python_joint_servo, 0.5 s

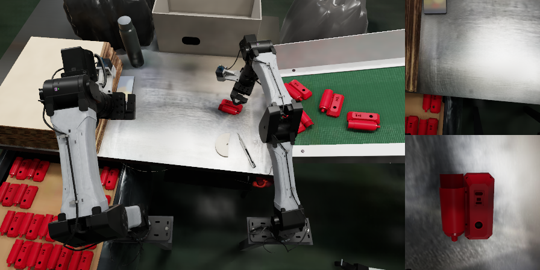R joints 11 148 151 -87 -7 -58, 497 -114 109, 8 15 -99, 93 -35 2, 95. L joints 12 77 97 -84 6 10, 275 271 318, 46 -1 -89, 0 -100 1, 95. Camera -106 30 889, 47 0 -88, 1 -100 1
right.servo_j([0.188, 2.577, 2.634, -1.525, -0.124, -1.020])
right.gripper.move(0.095)
left.servo_j([0.210, 1.336, 1.695, -1.461, 0.107, 0.177])
left.gripper.move(0.095)

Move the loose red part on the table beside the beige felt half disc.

right.servo_j([0.195, 2.568, 2.601, -1.524, -0.134, -1.022])
